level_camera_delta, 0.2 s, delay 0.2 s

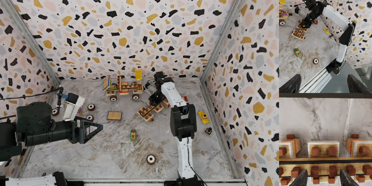R 81 823 596, -17 97 20, 75 -1 67, 56. L -171 480 254, 75 51 42, 66 -54 -52, 77. Camera 907, -2 77 63, 100 3 0

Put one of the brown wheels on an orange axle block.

R504432493497530503499 L500500500500500500501
